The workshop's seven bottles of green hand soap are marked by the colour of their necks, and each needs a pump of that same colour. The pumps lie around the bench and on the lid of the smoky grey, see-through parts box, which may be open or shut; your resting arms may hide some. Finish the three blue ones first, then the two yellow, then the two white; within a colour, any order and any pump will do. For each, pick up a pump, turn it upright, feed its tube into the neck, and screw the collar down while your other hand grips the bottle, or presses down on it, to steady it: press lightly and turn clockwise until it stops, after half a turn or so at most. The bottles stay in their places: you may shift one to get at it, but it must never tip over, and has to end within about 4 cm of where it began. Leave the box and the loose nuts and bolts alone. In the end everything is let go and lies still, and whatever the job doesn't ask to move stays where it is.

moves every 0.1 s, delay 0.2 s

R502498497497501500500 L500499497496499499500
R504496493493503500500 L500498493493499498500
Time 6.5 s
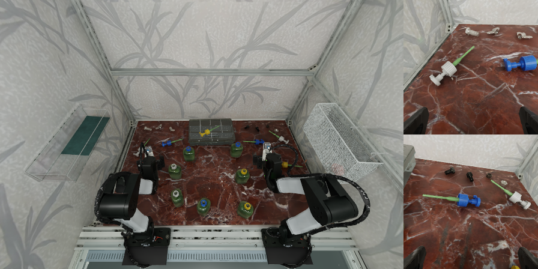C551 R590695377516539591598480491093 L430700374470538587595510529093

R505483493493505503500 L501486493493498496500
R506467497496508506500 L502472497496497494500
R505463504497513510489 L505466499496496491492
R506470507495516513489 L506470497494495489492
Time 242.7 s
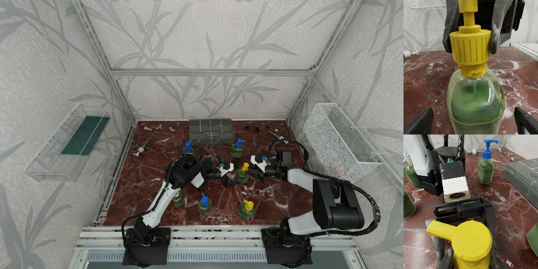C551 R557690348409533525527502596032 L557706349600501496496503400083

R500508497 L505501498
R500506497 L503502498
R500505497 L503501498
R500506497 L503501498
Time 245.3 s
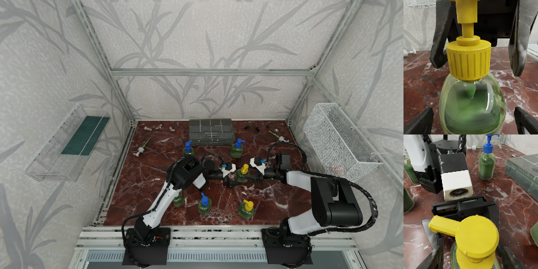C551 R557693347410534526528501596059 L559707348600501496496502400083

R499495503
R503491498502498502500
R507487492502496502500
R512484490501496502500
R517483490501498503500
R518485489500499502500
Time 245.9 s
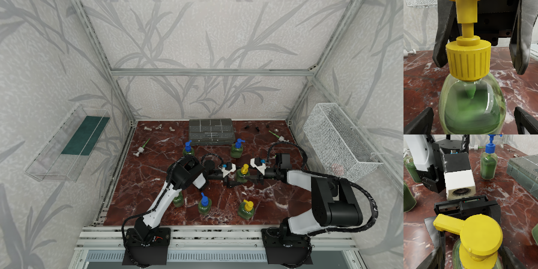C551 R559692347409534524526500597059 L559707348600501496496502400083

R518487487499499501500
R518487487499498499500
R518486487499498498500
R515485485501495495500
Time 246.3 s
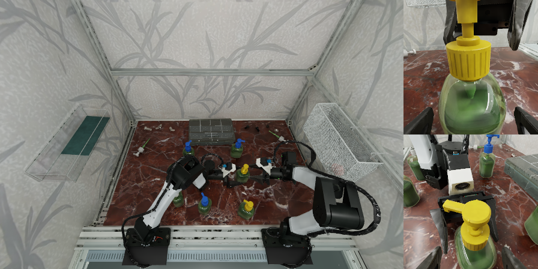C551 R565690345410536525526500597059 L559707348600501496496502400083

R512485482501493492500
R510482486504490487500
R509480490506488484500
R507480493508487481500
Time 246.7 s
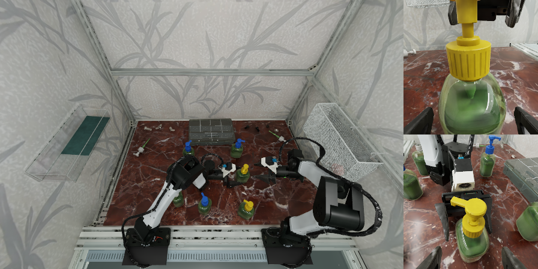C551 R569685344411540523522493597059 L559707348600501496496502400083

R504482492508487479500
R501486491507487478500
R498487491507486478500
R497489493507487478500
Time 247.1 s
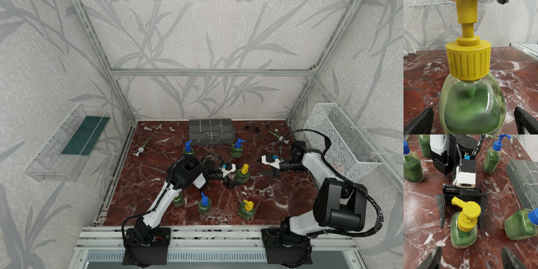C551 R571678346418555517505477597059 L559707348600501496496502400083

R497491495507487477500
R497492495508488477500
R498491496509488476500
R498492496509488476500
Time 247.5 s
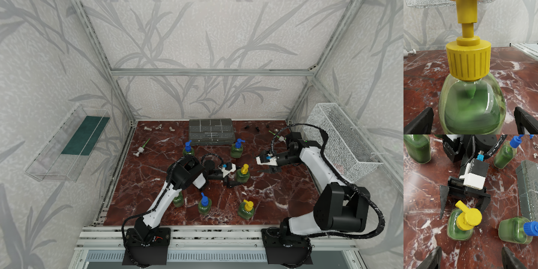C551 R568674347429569512484467593059 L559707348600501496496502400083

R498491497509488476500
R499493498509488476500
R500494499509488476500
R500496499509487476500
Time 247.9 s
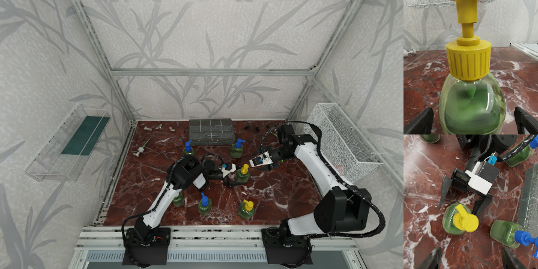C551 R565671347441580511466463586059 L559707348600501496496502400083

R500496500509487475500
R500499501508487475500
R501502503508487475500
R500507503506487477500
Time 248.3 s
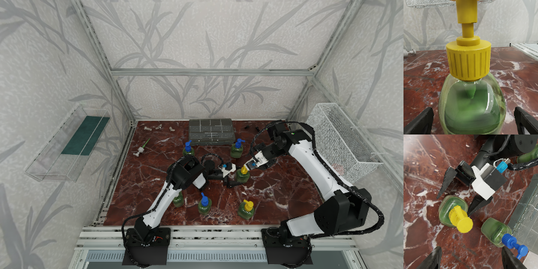C551 R561668347457589513445462574059 L559707348600501496496502400083

R499511503504487480500
R501515502499492484500
R505517502497496488500
R507516501496499492500
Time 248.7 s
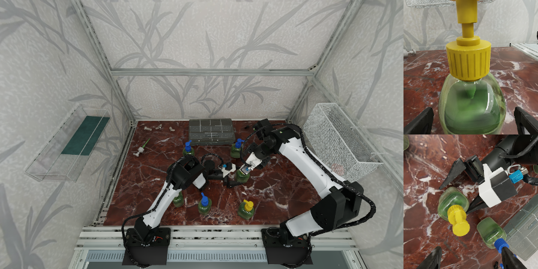C551 R557671348473596513426471561059 L559707348600501496496502400083

R507513500496499494500
R505511499496500495500
R505512499495500495500
R505512498495500495500
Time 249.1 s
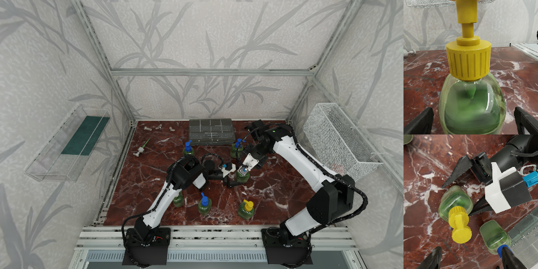C551 R558674349477597509424476561059 L559707348600501496496502400083

R505512498495500495500
R505510498496500495500
R506507497497500496500
R506504497498500496500
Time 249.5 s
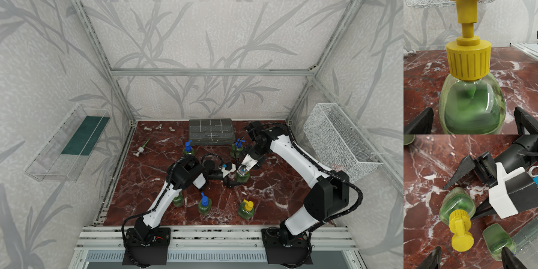C551 R557678349479598506424480562059 L559707348600501496496502400083

R505503497498500496500
R505503497498500496500
R505503497498500497500
R505502497499500497500
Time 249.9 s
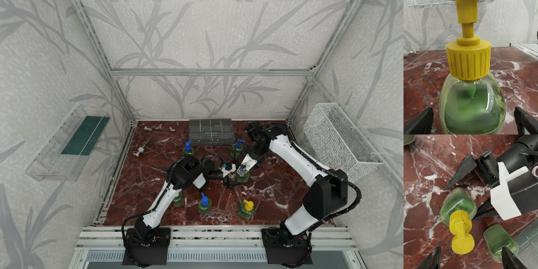C551 R558678349480598505424481562059 L559707348600501496496502400083

R504501498
R503501498
hold
hold
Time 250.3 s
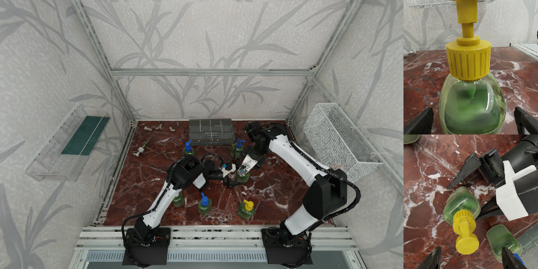C551 R559679349482598505423483562059 L559707348600501496496502400083

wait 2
R500510499496500499500 L501503501
R499518498493500498500 L501506501
R500518498493500498500 L501506501
R500520498493500497500 L502506502499500500500
R500518497494500498500 L502503502
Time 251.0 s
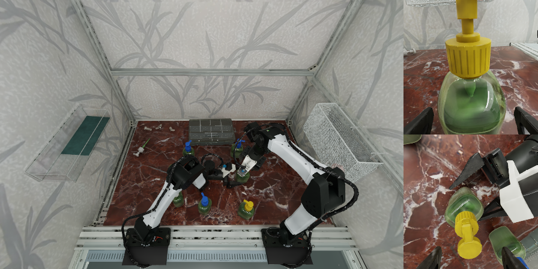C551 R559682349485599500423488563059 L559709347600502496496501400083

R500518497493500498500 L503501503
R500517497494500498500 L503500503
R500514498495500498500 L503498504
R500512498495500499500 L503498503
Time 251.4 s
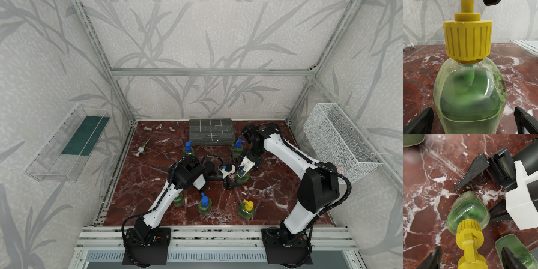C551 R559686348487599495423493563059 L559710348600503496496500400083

R500513498495500499500 L503499503
R500513498495500498500 L502499503
R500512498496500499500 L502499502
R500508498497500499500 L502500502
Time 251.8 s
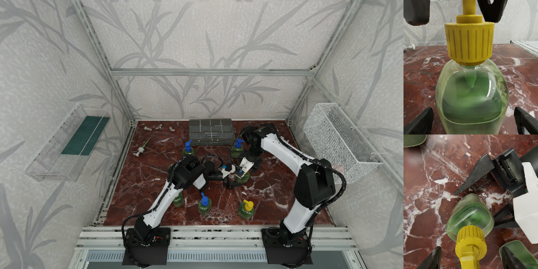C551 R559689348489599491422497563059 L559710348600502496496501400083

R500506498
R500505498
R500505498
R500505498 L499502499
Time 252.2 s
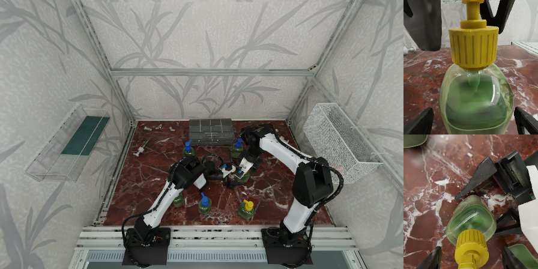C551 R559690348489599490422498563059 L560709349600501497497501400083

R500505498 L499502499
R500504498 L499502499
R499503499 L499502499
L499502499
L499502499
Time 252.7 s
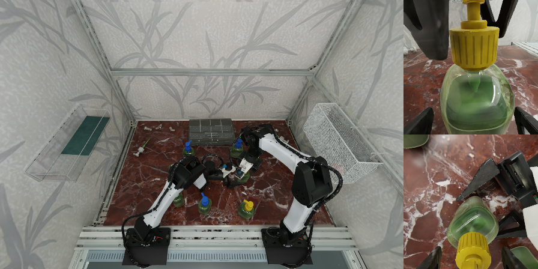C551 R559691348490599489422499563059 L560709349600501497497501400083

L499502499
L499502499
L499502499
L499502499
L499502499
L499502499
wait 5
L500502500
hold
R500500500500500500460 L500502500499500502462
R500500500500500500460 L500502500499500502462
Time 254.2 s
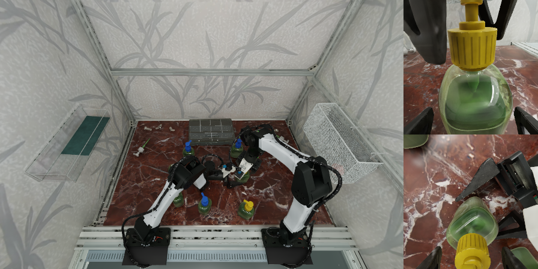C551 R559691348490599489422499563059 L560709348600501496496502400083

R500500500500500500478 L500502500499500502479
R500500500500500500488 L500502500499500502491
R500500500500500500488 L500502501499499502491
R500500500500500500488 L500502500499499502491
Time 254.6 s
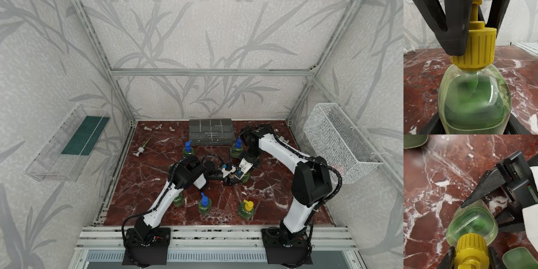C551 R559691348490599489422499563032 L560709348600501496496502400054

R500503500499500500490 L500502501
R500506500498500499490 L500502500
R500508500497500499490 L500502501
R500508500497500499490
R500507500497500499490 L500502500
R500507500 L500502500
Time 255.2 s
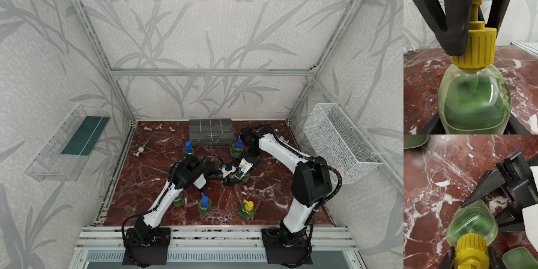C551 R559691348490599488422499563032 L560709348600501496496501400054

R500507500
R500507500 L500502500
R500507500
R500507500
R500507500 L500502501
R500507500498509499490
R500507500497517500490 L500502501
R500507500497524500490
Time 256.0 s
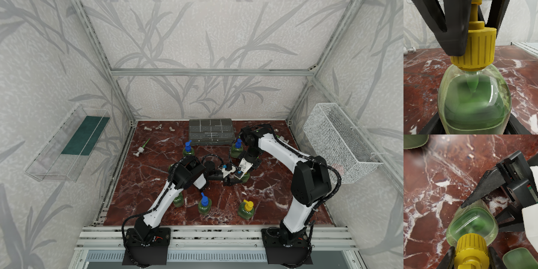C551 R559691348490599488423500564032 L560709348600501496496501400054

R500507500498528500490
R499507499498530501490
R499507499498531501490 L500502500
R499507499497532502490
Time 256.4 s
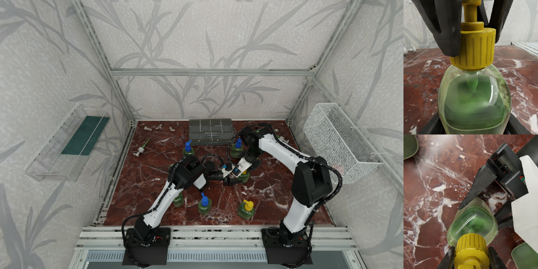C551 R558692348489599490436500576032 L560709348600501496496501400054

R499507499497532502490
R499506499497533502490
R499506499497533501490
R499506499497533501490
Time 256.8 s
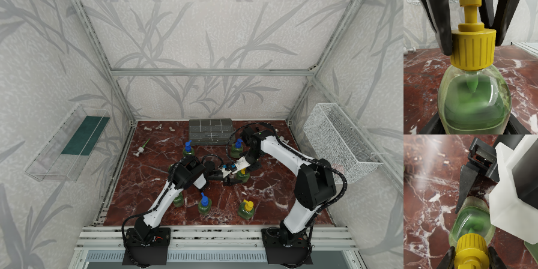C551 R558692348485599494463500593032 L560709348600501496496501400054

R499506499498532502490 L500502501
R500506499498532502490
R500506500498532501490
R500506500498532501490
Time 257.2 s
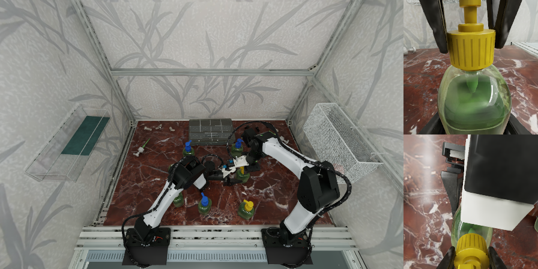C551 R558692348484599498488500599032 L560709348600501496496502400054

R500506500498532501490 L500502500
R501506500498532501490
R500506500498532500490 L500502501
R501506499498532500490 L500502501
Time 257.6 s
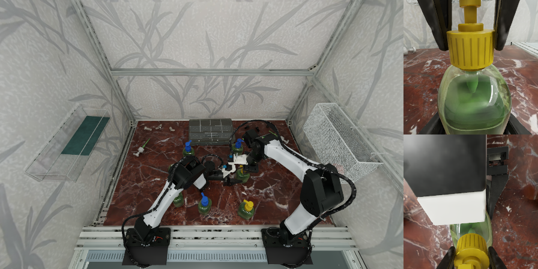C551 R557692348482598503520501598032 L560709348600501496496502400054

R501506499498532499490
R501506499498532500490
R501505499499532499490 L500502500
R501504499499532500490
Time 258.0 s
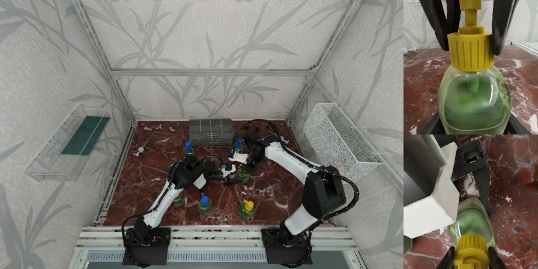C551 R557692349483598506548502588032 L560709348600501496496502400054

R502504498499532500490
R502504498499532500490 L500502501
R502503498499532500490 L500502501
R502504498499532500490 L500502501
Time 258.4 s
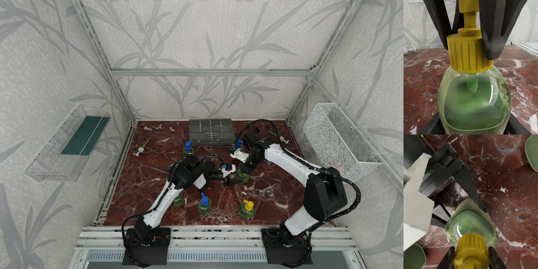C551 R557692349486598511571502570032 L560709348600501496496502400054

R502504498499532500490
R502504498499532500490 L500502500
R502504498499532500490
R502503498499532501490 L500502501
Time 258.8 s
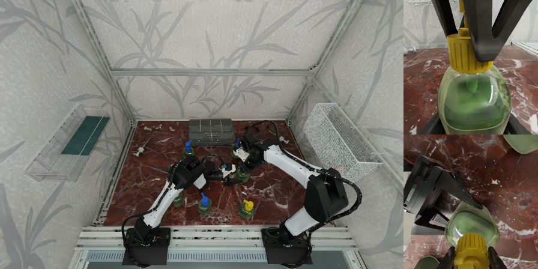C551 R557692349490599514588502548032 L560709348600501496496502400054

R502503498499532501490
R502503497499532501490
R502504498499532500490
R502503498499533500490 L500502501
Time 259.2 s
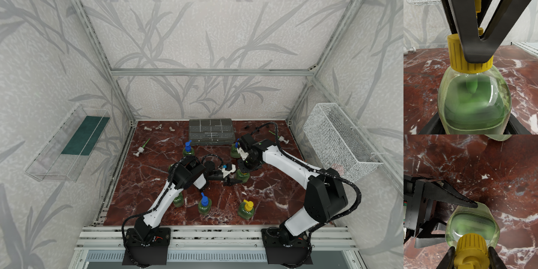C551 R557692350494598516598502521032 L560709348600501496496502400054

R502503498499533500490 L500502501
R502503499499533500490 L500502501
R501503500499532500490 L500502501
R501503499499532500490 L500502501
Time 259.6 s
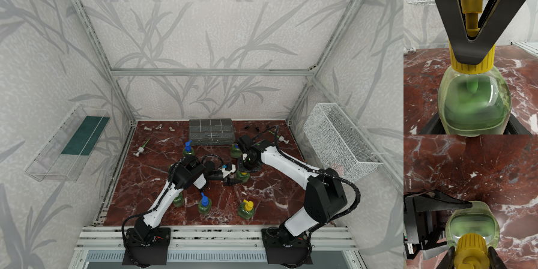C551 R557692350499598518600503492032 L560709348600501496496502400054

R500502499499532500490 L500502501
R500502499499533501490 L500502500
R500503500499533501490 L500502501
R500503500499533501490 L500502501
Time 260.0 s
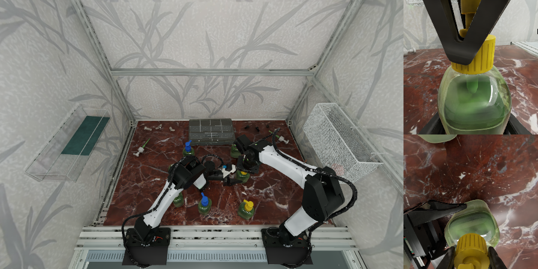C551 R558693350504598517593503465032 L560709348600501496496502400054

R500502500499534501490 L500502501
R500503500499534501490 L500502501
R500503500500534501490 L500502501
R500500500500500500490 L500500500500500500490
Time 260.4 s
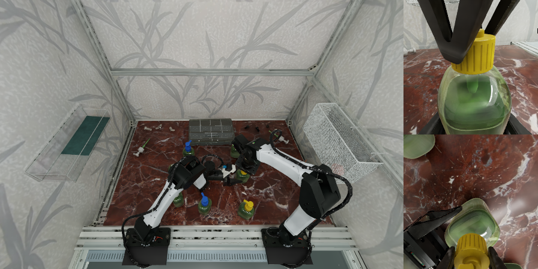C551 R558693350508599515581502441032 L560709348600501496496503400054

R500500500500500500490 L500500500500500500490
hold
hold
hold
